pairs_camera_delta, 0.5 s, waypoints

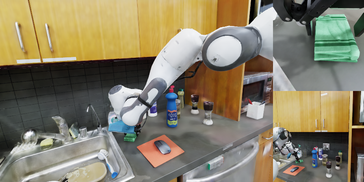R -30 264 806, 20 79 58, 95 -1 -31, 74. Camera 441, -8 -97 -21

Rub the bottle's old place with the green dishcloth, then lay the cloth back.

rotation rx=+0.0 ry=-0.1 rz=-0.1 grip=-52
